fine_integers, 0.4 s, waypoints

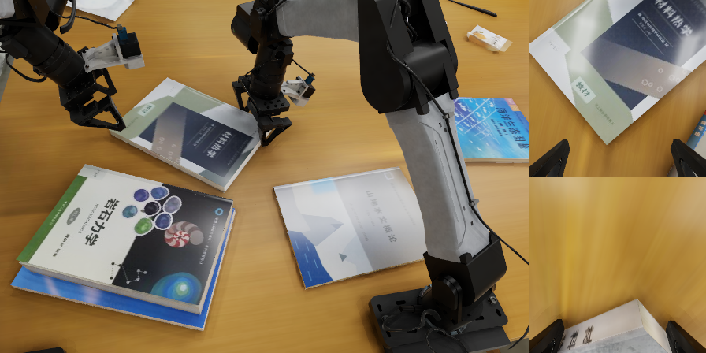R 421 -104 14, -3 13 -99, -96 -28 -1, 95. L 417 158 87, 8 -47 -88, -98 -20 1, 95. Camera -112 28 567, 58 -18 -80, -18 -98 9
42073,-10417,1412,-24373,18358,1517,9460,41750,15815,8740,21460,-17482,5311,9460

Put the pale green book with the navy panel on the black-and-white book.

41176,-11491,2329,-24326,18517,1759,9460,41744,15812,8732,21459,-17481,5310,9459
